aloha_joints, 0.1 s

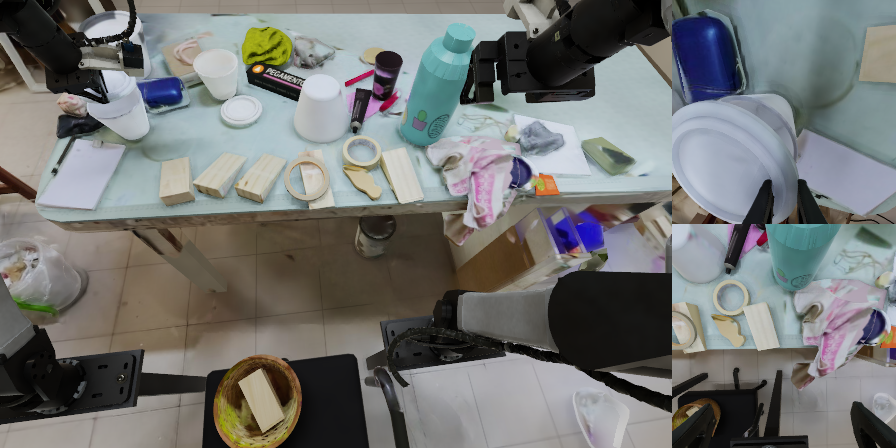R joints -13 77 97 -85 -5 -11, 270 -357 298, 43 -1 -90, -2 -100 0, 93. L joints -3 130 129 -76 0 77, 491 279 144, 23 -1 -97, -96 -16 -23, 18. Camera -43 -80 580, 45 -10 -89, -12 -99 6
[-0.060, 2.265, 2.254, -1.322, 0.000, 1.346, 0.19, -0.234, 1.349, 1.696, -1.481, -0.093, -0.191, 1.00]

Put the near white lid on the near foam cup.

[-0.030, 2.245, 2.218, -1.282, 0.025, 1.369, 0.15, -0.234, 1.349, 1.696, -1.481, -0.093, -0.191, 1.00]
